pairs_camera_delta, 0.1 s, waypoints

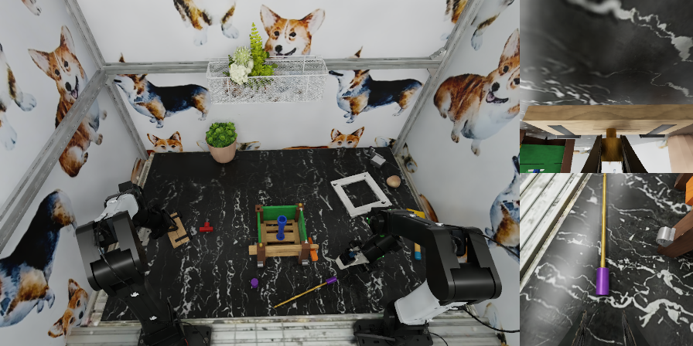R 265 305 840, -60 68 42, -39 -71 58, 34. L -298 185 929, 42 36 83, -52 -65 55, 17. Camera 891, -1 -64 -76

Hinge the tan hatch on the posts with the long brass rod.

R: position x=-3 y=+2 z=-4 rotation rx=-1.6 ry=-0.5 rz=+0.9 grip=+1 | L: position x=+0 y=+1 z=+0 rotation rx=+0.2 ry=+0.0 rz=+0.0 grip=-17
